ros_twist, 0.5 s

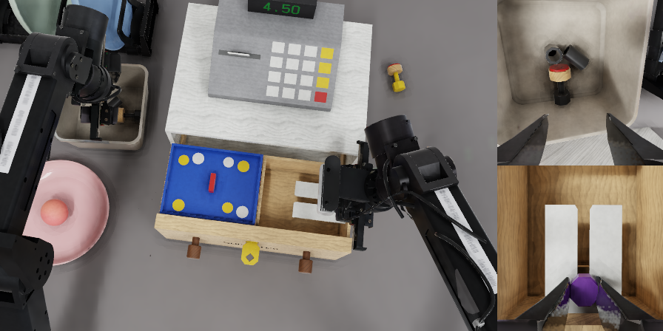R 333 -146 117, 2 34 -94, 100 -6 0, 21. L 498 254 123, 25 0 -97, 97 2 25, 45. Camera 160 5 907, 28 0 -96, 6 -100 2

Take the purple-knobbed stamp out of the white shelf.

right_twist: {linear: {x: 0.007, y: 0.120, z: 0.004}, angular: {x: 0.00, y: 0.00, z: 0.00}}
right_gripper: {position: 0.000}
left_twist: {linear: {x: 0.000, y: 0.001, z: 0.000}, angular: {x: 0.01, y: 0.00, z: 0.00}}
left_gripper: {position: 0.045}
